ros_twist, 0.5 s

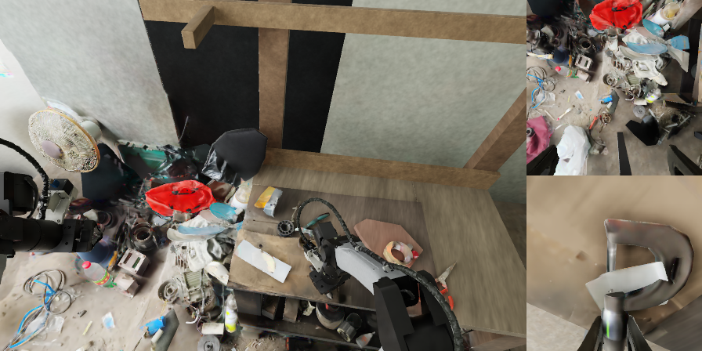R 265 -249 19, 0 -1 -100, 46 -89 0, 22. L 277 354 310, 48 0 -88, -1 -100 0, 93. Camera -41 -60 874, 66 -1 -75, -1 -100 0

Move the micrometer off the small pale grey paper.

right_twist: {linear: {x: -0.001, y: -0.175, z: 0.056}, angular: {x: 0.00, y: 0.01, z: 0.00}}
right_gripper: {position: 0.000}
left_twist: {linear: {x: 0.000, y: 0.000, z: 0.000}, angular: {x: 0.00, y: 0.00, z: 0.00}}
left_gripper: {position: 0.093}
